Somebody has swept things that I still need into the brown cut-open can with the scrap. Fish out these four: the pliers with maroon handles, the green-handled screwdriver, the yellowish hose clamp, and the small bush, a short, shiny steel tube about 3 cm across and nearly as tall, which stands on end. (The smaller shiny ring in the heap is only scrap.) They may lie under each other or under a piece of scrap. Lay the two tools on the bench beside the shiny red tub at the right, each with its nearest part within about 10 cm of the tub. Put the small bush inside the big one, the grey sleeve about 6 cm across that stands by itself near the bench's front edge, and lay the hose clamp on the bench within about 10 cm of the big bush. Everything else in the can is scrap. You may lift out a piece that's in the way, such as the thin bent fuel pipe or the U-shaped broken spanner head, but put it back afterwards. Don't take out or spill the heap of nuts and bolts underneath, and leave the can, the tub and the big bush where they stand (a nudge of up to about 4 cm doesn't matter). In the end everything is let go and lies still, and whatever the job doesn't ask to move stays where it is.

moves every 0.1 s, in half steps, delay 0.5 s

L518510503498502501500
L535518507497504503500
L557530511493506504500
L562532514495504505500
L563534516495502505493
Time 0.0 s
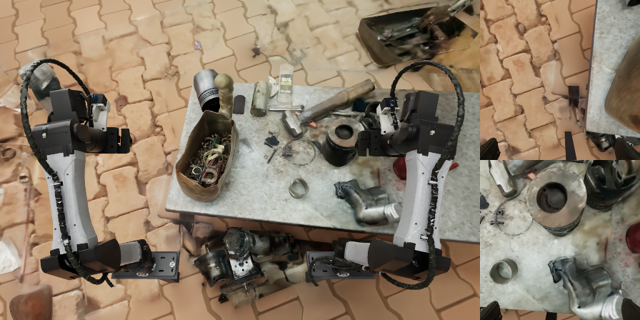C562 R592671353502590544600499498093 L411668355499587549600501500093

L559536519496498507493
L560534521496498507481
L560536523494498508485
L562536520494498508477
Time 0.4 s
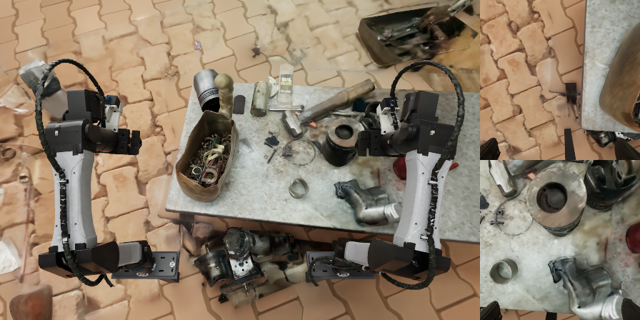C562 R592671353502590544600499498093 L420672356501589545600503492093

L562534520494498508485
L564532520494498508477
L564530520494498508485
L566524521494498508477
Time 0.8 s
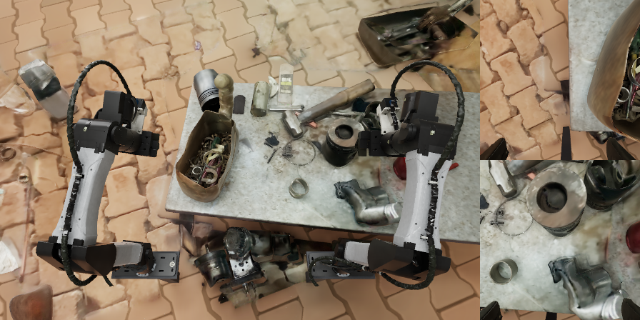C562 R592671353502590544600499498093 L432678358501591542599506486073

L567514523496500507485
L567512523497500505485
L563516518496500507492
L540512510497498505495
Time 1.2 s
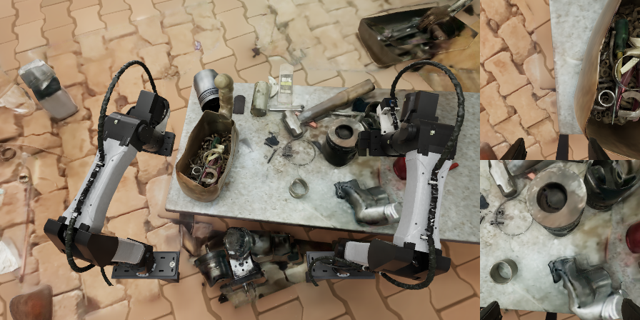C562 R592671353502590544600499498093 L444684360499593536598509481044

L531516508497498505500
L524516506497496505500
L527518509498498507500
L525516510
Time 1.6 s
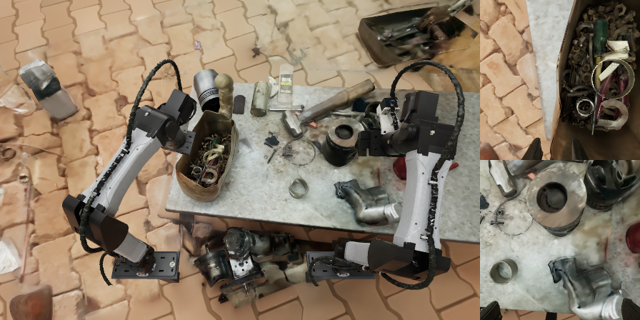C562 R592671353502590544600499498093 L457688364498594533597511477022

L517514510
L511508509
L509508510502498501500
L510514508
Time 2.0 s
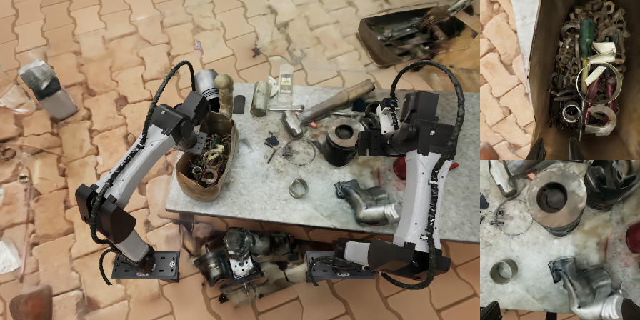C562 R592671353502590544600499498093 L462692364496595531596512475021

L508518506
L509522504497498505500
L509524502497498505500
L504520501497498505500
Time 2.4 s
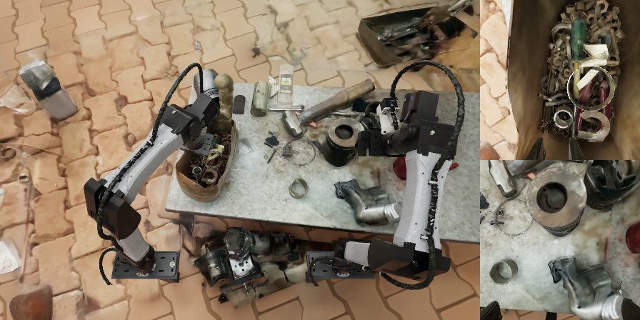C562 R592671353502590544600499498093 L466694365496595531596512474021

L498514501497498505500
L496510499497496505500
L495508497497496505500
L495508497497496505500
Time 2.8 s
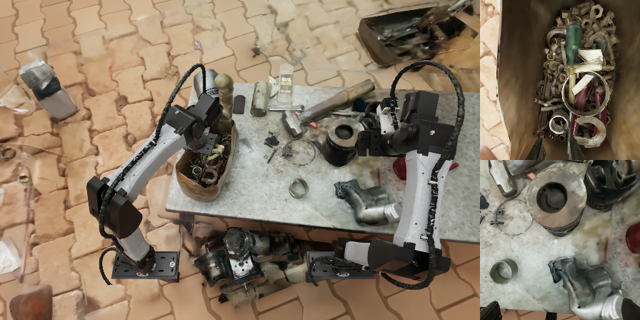C562 R592671353502590544600499498093 L468696366497595531596512474021

L493506498
L495506497
L495504497
L497502497
hold
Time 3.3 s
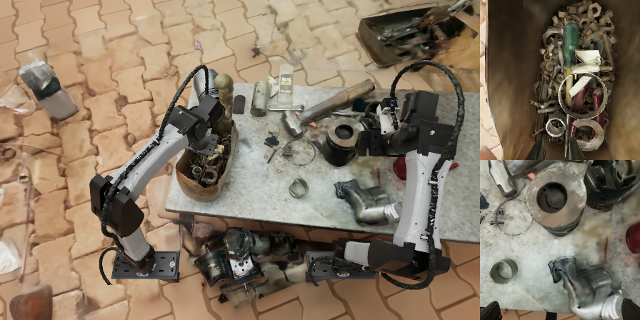C562 R592671353502590544600499498093 L468697366496595530596512474021

hold
hold
hold
hold
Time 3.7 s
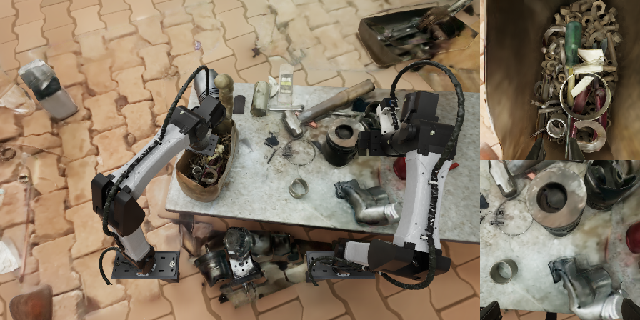C562 R592671353502590544600499498093 L468698366494595530596514475021

L499518504504502499500
L500538508506504500500
L499558511506504500500
L500558516510506497500
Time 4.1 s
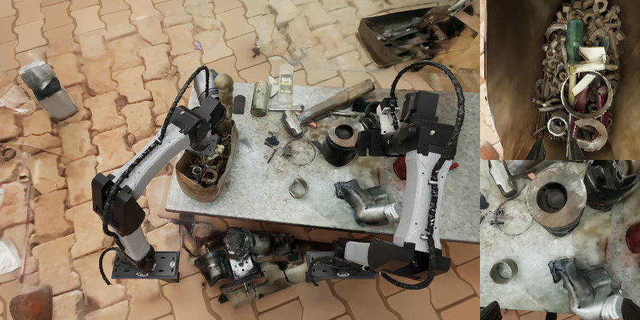C562 R592671353502590544600499498093 L467698366494595529596514475021

L505530519513506494500
L504524524515506494500
L506520523515504494500
L501524520513504494500
L500520516511504495500
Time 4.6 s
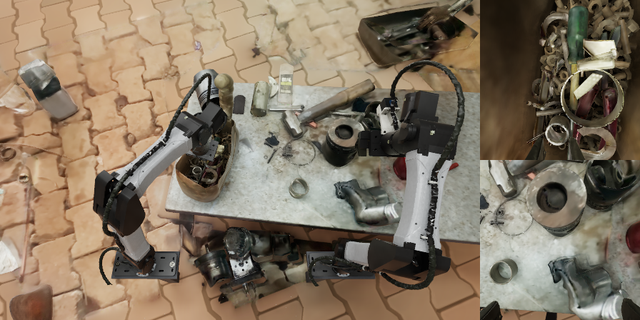C562 R592671353502590544600499498093 L467708365491596527595516474021

L501514518511504495500
L500510516509502495500
L498510515509502495500
L497508513507502496500
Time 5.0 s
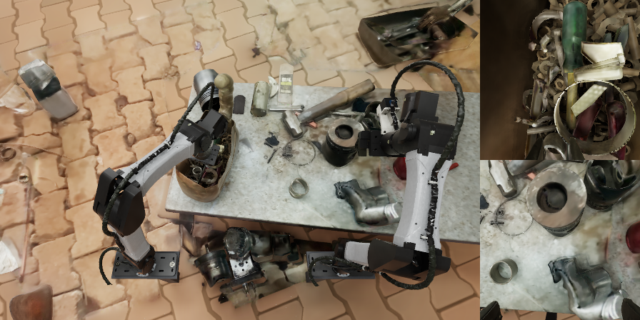C562 R592671353502590544600499498093 L467715367492595529595516473021

L495510512506502498500
L495508512506502498500
L494512510
L494512508
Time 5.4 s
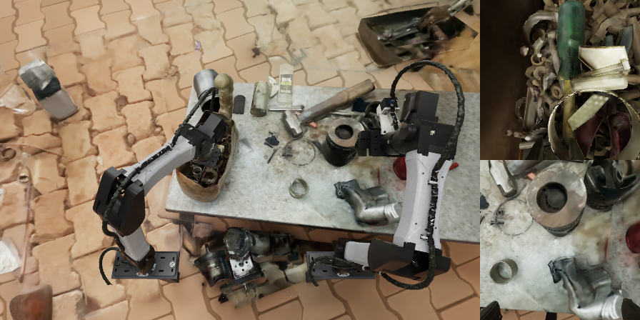C562 R592671353502590544600499498093 L468718368494595532595516473021

L494508508
L494504508
L493504506
L493506504
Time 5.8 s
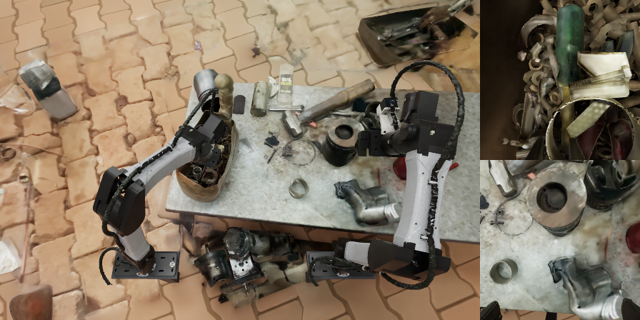C562 R592671353502590544600499498093 L468719369494594533595515473021

L493504504
hold
hold
hold
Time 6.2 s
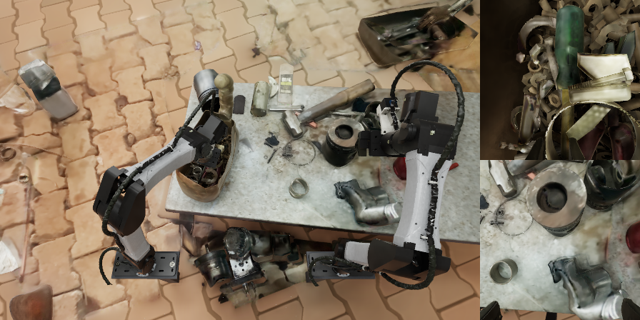C562 R592671353502590544600499498093 L468720369495594534595515473021

hold
hold
hold
hold
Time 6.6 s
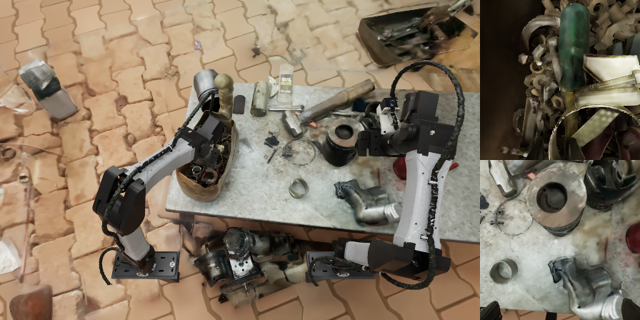C562 R592671353502590544600499498093 L467721370494594534595516472021

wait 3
L499498498500500500479
L499498498500500500479
L501484498499500498493
L501474496499500498495
L503452495499500498495
L507430496499500498495
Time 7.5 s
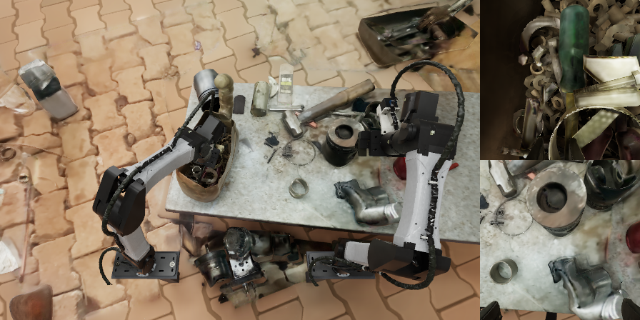C562 R592671353502590544600499498093 L467721370494594534595516472008

L512410497
L515404494
L513406488
L514410482
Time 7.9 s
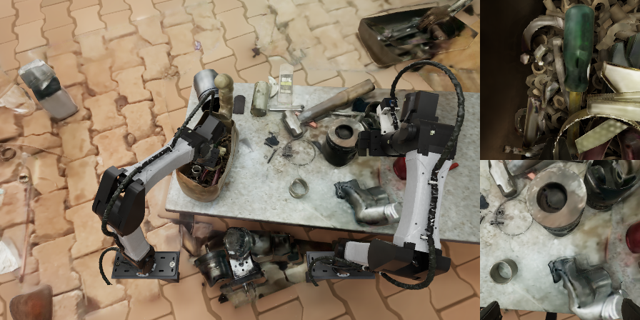C562 R592671353502590544600499498093 L467720369494594533594516472006

L517414479
L516420477
L518428476
L518438476495498504495
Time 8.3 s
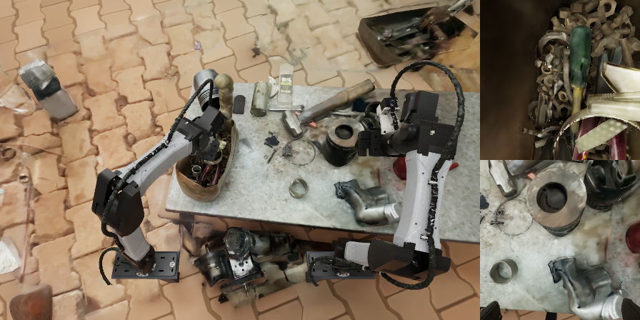C562 R592671353502590544600499498093 L468707370495594535595516472006

L514470482491496507495
L505496486491496507495
L499512490491496507495
L501512496493498506495
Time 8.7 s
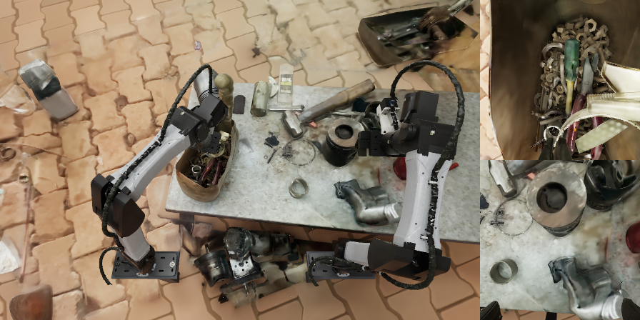C562 R592671353502590544600499498093 L471692369498593537595514472006

L504510499
L507510502
L507506504
L507500502
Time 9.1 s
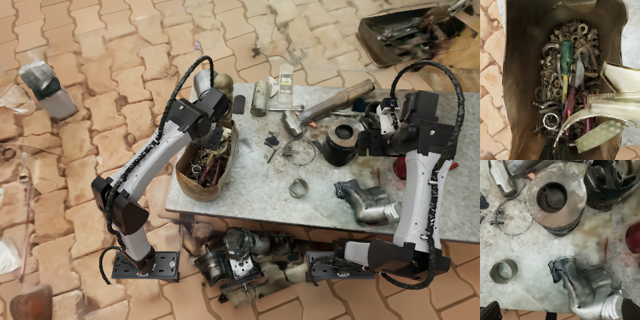C562 R592671353502590544600499498093 L472687366496593536595514472006

L502496501
L502496501
L500496500
hold
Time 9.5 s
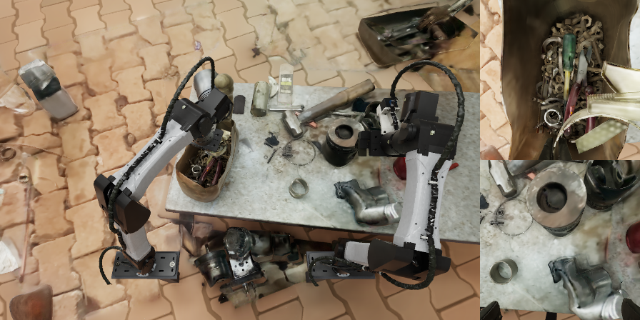C562 R592671353502590544600499498093 L472688366494594533595516472006

hold
hold
L520498490501500496495
L541496482502500493495
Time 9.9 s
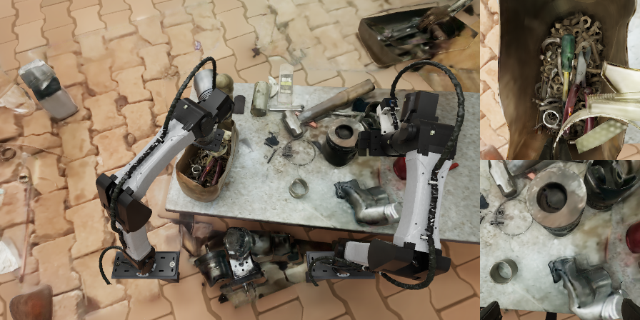C562 R592671353502590544600499498093 L473688366494594534595516472006

L565500474504498491495
L579504472505498488495
L583520477503494489495
L583530483501492489495
L579540493501492489495
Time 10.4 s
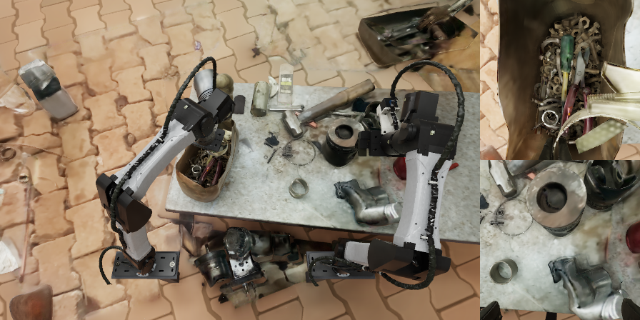C562 R592671353502590544600499498093 L475688365495594534595515472006

L578546495501492489495
L574552498499492490495
L572560499499492490495
L570570499497492490495
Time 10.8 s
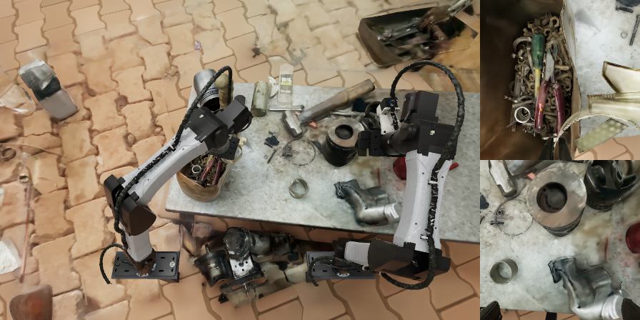C562 R592671353502590544600499498093 L487689359500594535595511471006

L568574498495494491495
L563580495496496493495
L562586493494496493495
L560590492494496493495
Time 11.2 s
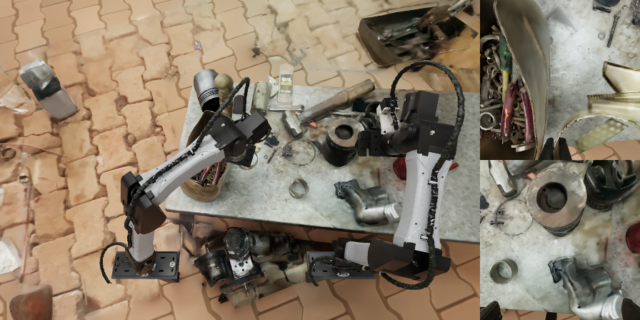C562 R592671353502590544600499498093 L499696357502594534596508472006

L560592492493496491495
L554596491493498491495
L549596491493498491495
L542596493495498491495
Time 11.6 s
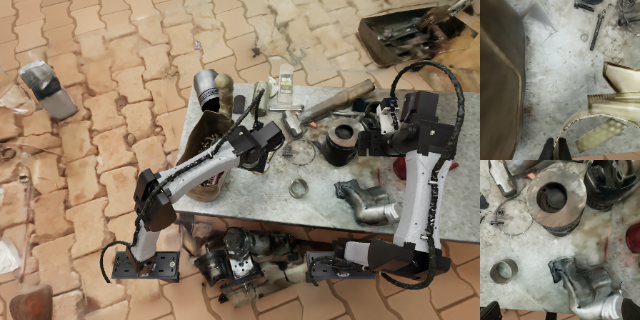C562 R592671353502590544600499498093 L508706356504594534596506474006

L535590492496498493495
L528576494496498493495
L524564497496500493495
L518556497496500495495
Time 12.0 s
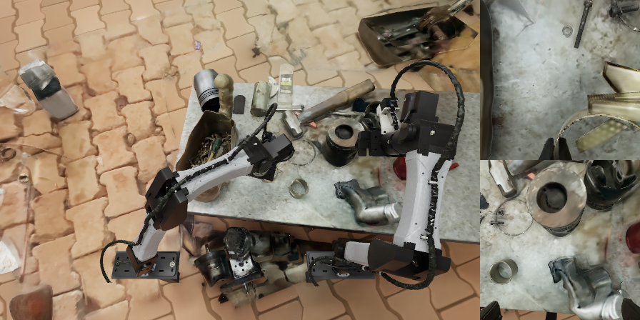C562 R592671353502590544600499498093 L516719355505594533597504475006

L512552497
L509550493
L506548492
L504544491
